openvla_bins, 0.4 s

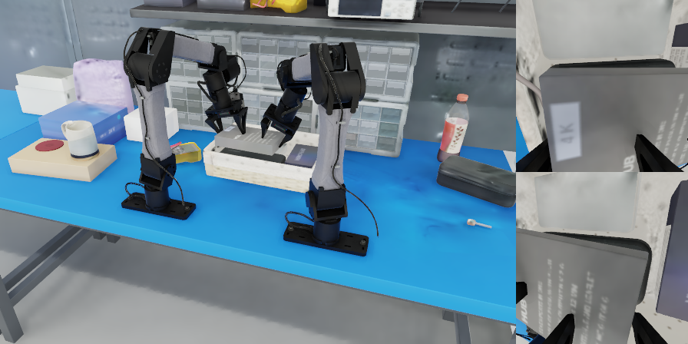R 45 -100 1244, -32 65 69, 88 47 -4, 55. L -80 -126 1295, 28 86 43, 89 -7 -44, 73. Camera 635, 0 -88 -48

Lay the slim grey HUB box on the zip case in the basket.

127 140 133 128 128 128 151 127 140 133 128 128 129 201
